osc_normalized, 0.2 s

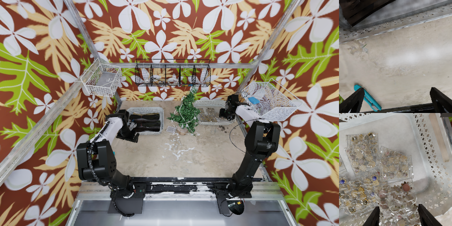R 486 -376 100, 40 -12 -91, -28 -96 1, 55. L 285 338 98, -1 1 -100, -25 -97 0, 90. Camera -47 67 800, 63 0 -78, 0 -100 0

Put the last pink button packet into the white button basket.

[0.081, 0.031, -0.139, 0.010, 0.000, 0.041, 0.22, 0.000, 0.000, 0.000, 0.000, 0.000, 0.000, -0.99]
